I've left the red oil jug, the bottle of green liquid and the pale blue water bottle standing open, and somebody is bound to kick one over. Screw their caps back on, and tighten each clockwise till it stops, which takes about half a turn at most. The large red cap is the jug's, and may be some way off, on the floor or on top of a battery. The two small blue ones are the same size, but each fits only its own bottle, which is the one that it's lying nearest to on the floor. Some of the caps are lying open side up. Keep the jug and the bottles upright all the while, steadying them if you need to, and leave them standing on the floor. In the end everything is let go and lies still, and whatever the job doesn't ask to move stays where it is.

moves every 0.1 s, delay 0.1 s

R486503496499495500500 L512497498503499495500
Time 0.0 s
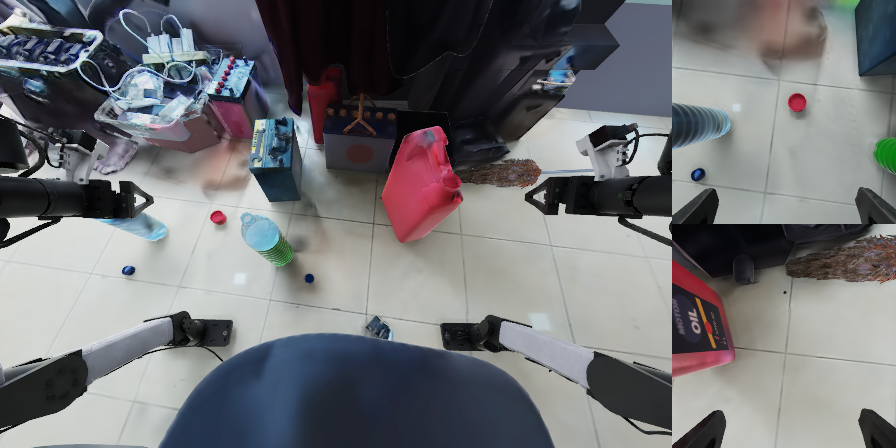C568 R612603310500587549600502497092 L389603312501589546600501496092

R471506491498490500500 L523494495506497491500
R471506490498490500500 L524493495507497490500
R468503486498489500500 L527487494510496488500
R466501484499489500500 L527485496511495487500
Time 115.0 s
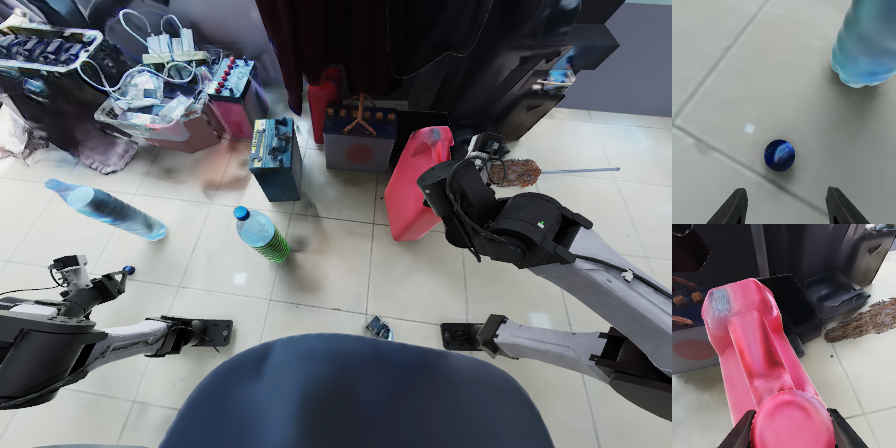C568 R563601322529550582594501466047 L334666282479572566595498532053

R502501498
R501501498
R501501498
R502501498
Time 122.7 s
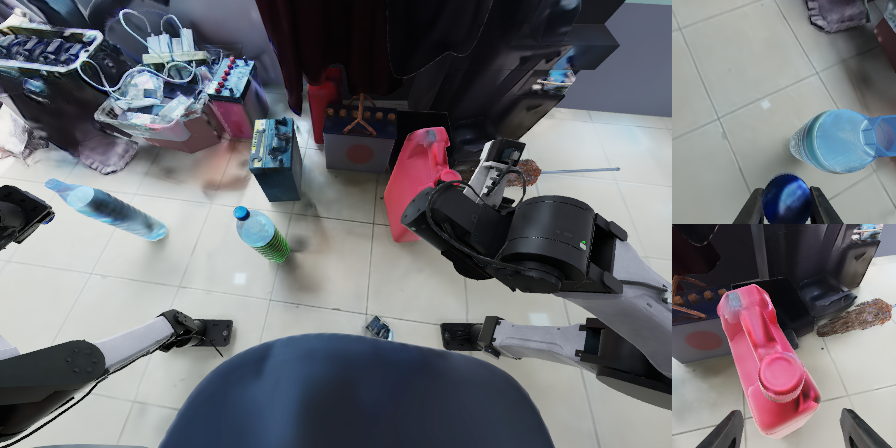C568 R558590308531549581594499465067 L346601309450579536554495584030

L512476516496474507500
L502488505497477508500
L496498494496480507500
L494495493498484508500
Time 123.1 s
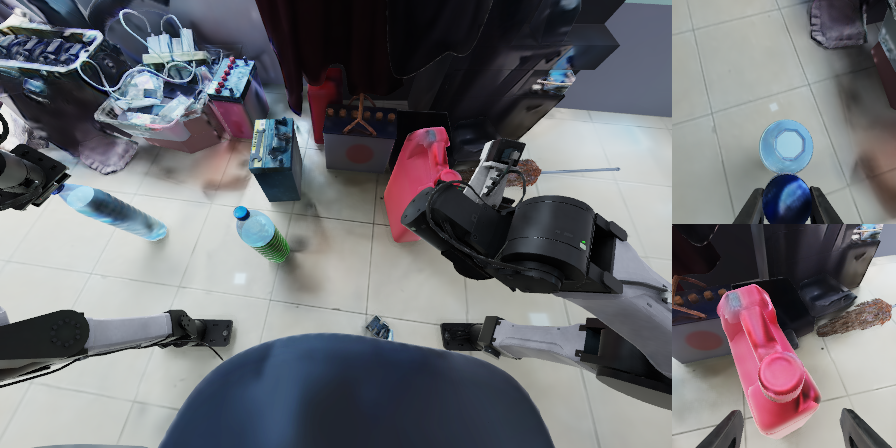C568 R558590308531549581594499465067 L350599317443578527541499591030

L495492498499488508500
L496492499499490507500
L495491499499492507500
L496492499499493507500
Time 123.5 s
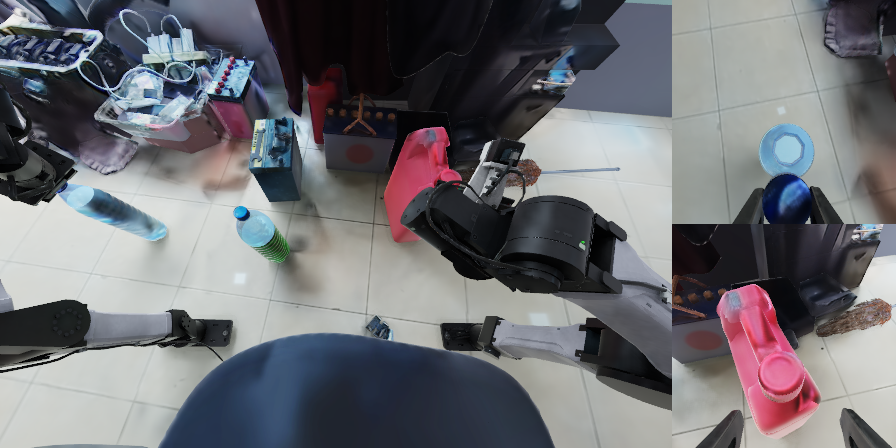C568 R558590308531549581594498465067 L350599320439576523535499594030

L497493498499493507500
L496492498499494506500
L495492496498494506500
L495492493498495505500
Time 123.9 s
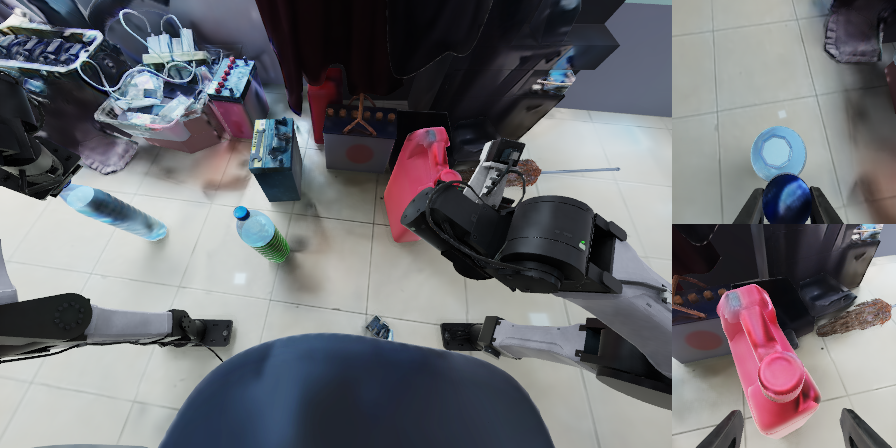C568 R558590308531549581594498465067 L351599322437575522532499595030

L495492491498496505500
L496492491498497505500
L496492491498497505500
L496492491498497505500
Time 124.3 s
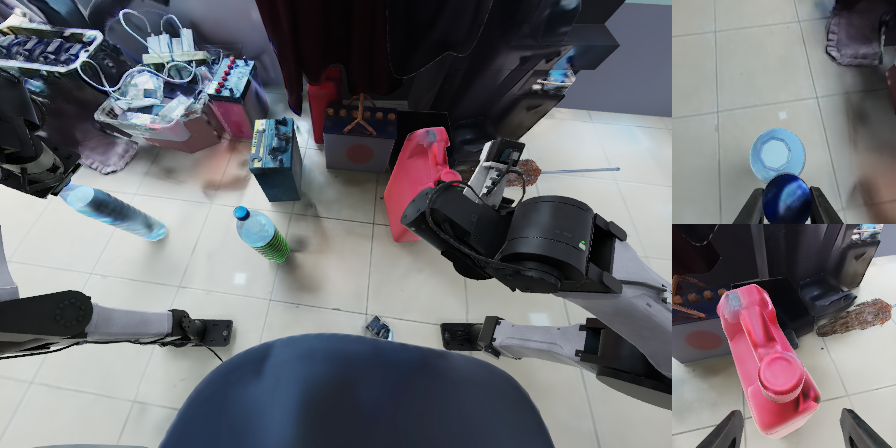C568 R558590308531549581594498465067 L350599322436574521531500595030

L496493492498498504500
L497494494499498503500
L499496496
L500498498
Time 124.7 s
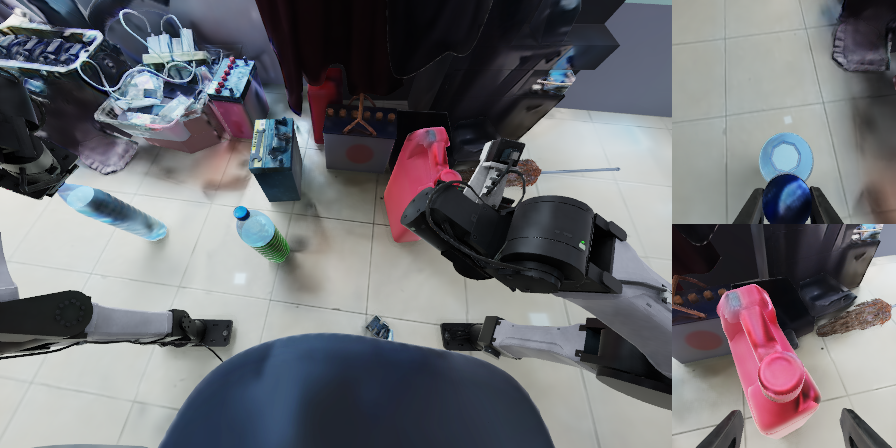C568 R558590308531549581594498465067 L349597320433572518529503596030

hold
hold
hold
L495500501500497499500
L490501501500493499500
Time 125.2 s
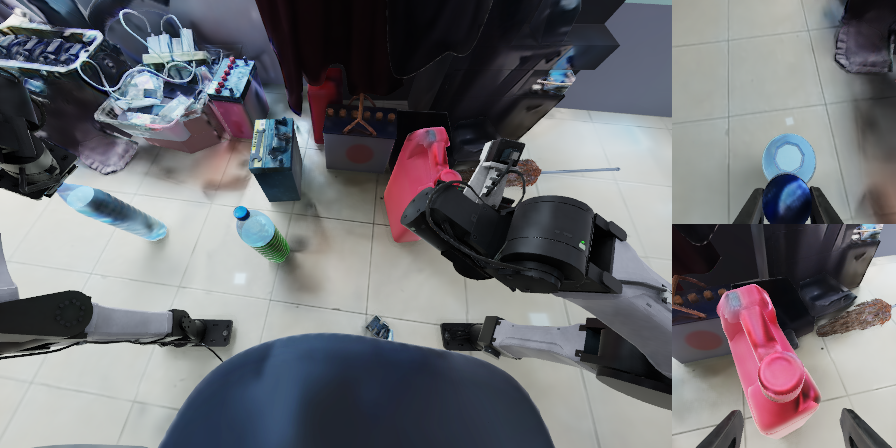C568 R558590308531549581594498465067 L350597320433572518528503596030

L487503501500491499500
L486508500498490499500
L488508498497492499500
L489506499498494499500
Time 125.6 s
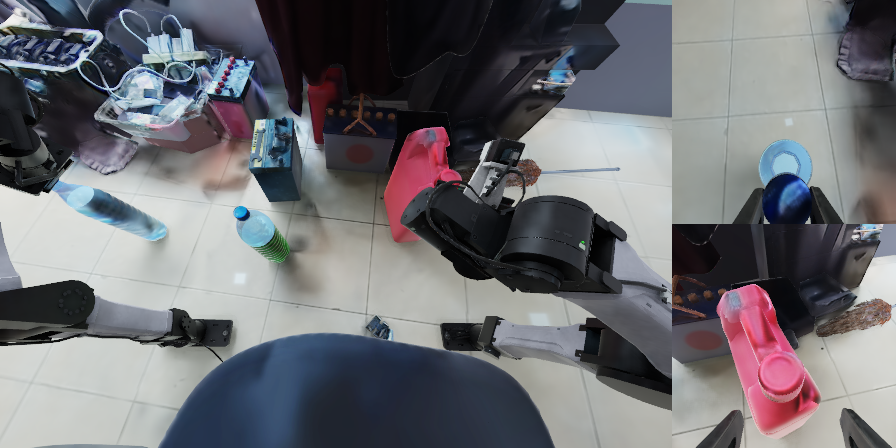C568 R558590308531549581594498465067 L347596321432572514521501598030

L490506500498496500500
L489507502498497500500
L489508503498497500500
L490507503
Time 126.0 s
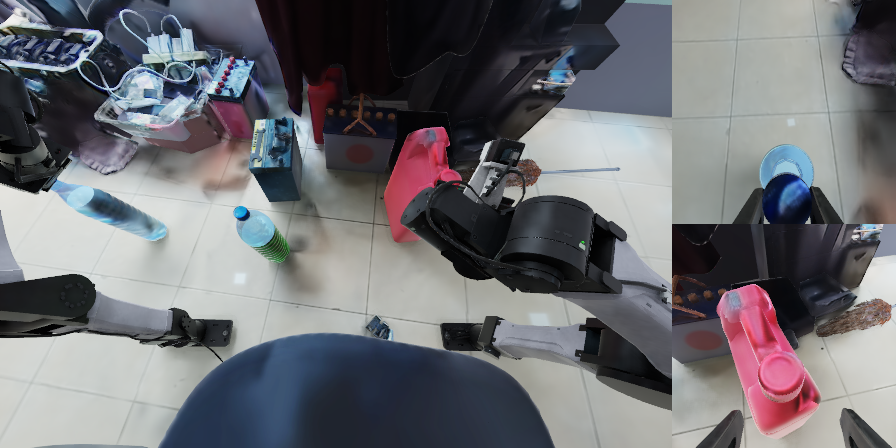C568 R558590308531549581594498465067 L346597321431572512519502598030

L492505502
L493504502
L493503501
L493504501
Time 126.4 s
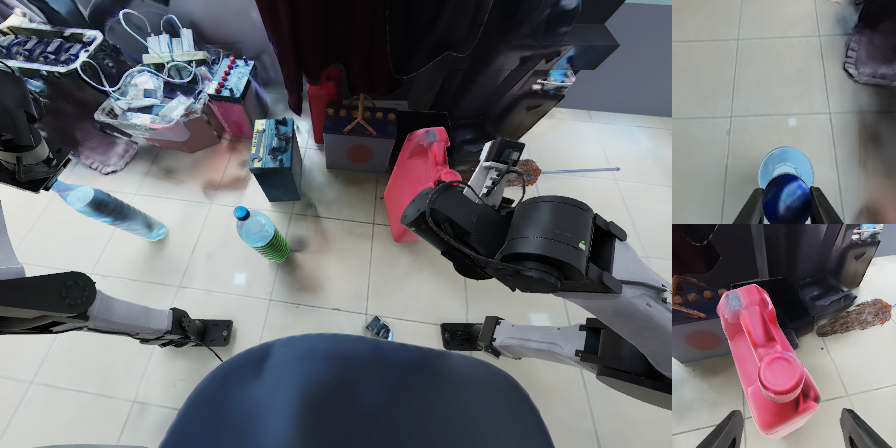C568 R558590308531549581594498465067 L346597322431572512519502598030

L494504501
L495504502
L497502502
L498500501
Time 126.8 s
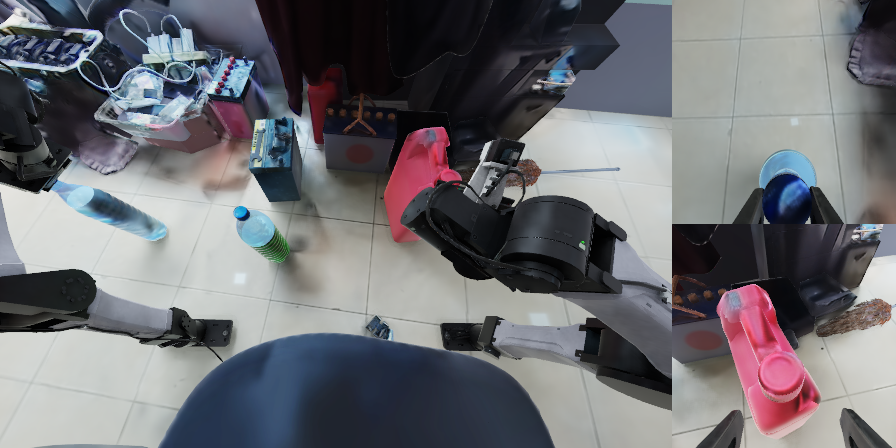C568 R558590308531549581594498465067 L344598322431572510518504598030

hold
hold
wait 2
L500502501
L500506501
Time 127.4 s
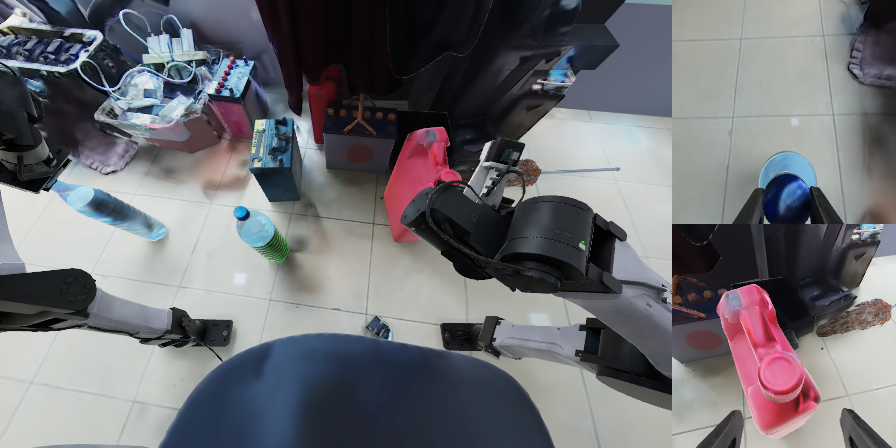C568 R558590308531549581594498465067 L344598322431572510517503598030

L500509500
L501513498
L502512498
L503509498
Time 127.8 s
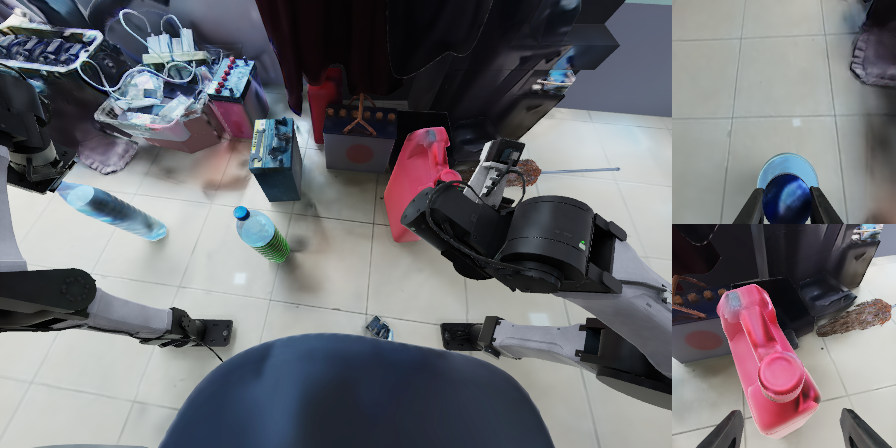C568 R558590308531549581594498465067 L343601323430571509516504599030

L505508502501509498500
L506507508499517497500
L507507509498524497500
L508507510498528496500
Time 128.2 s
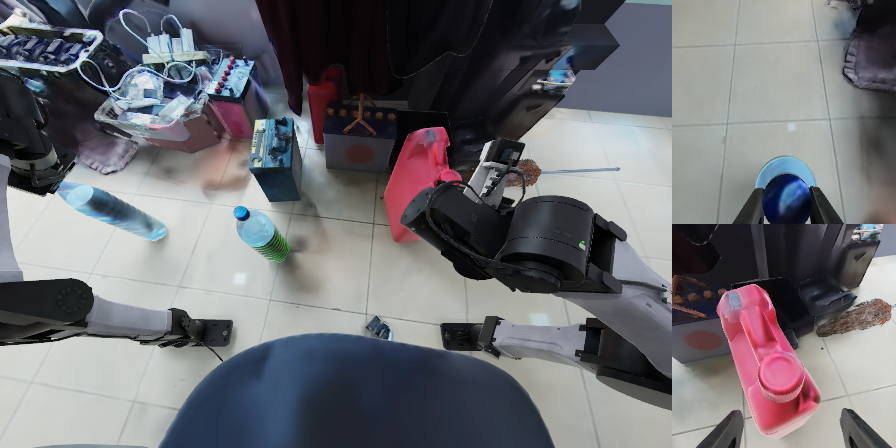C568 R558590308531549581594498465067 L342601323430569516524503597030

L510508508499531496500
L512509508499533496500
L513510507499534496500
L514510508498535496500
